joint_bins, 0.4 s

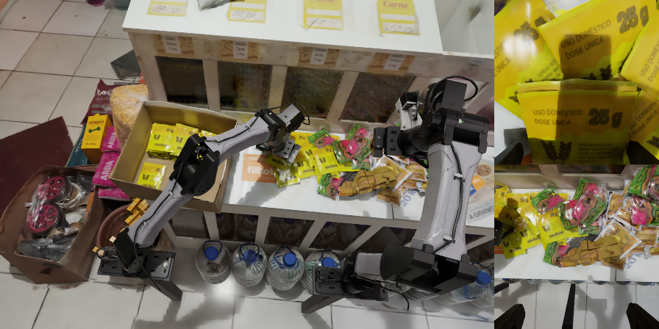R joints -12 76 98 -84 -5 -11, 272 -346 311, 46 1 -89, 1 -100 0, 91. L joints -46 147 135 -59 -3 -22, 408 -93 44, 27 -19 -94, -40 -91 7, 91. Camera -184 -9 919, 52 2 -85, 8 -100 2

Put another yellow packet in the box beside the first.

128 128 128 128 128 128 255 128 127 126 130 128 127 254
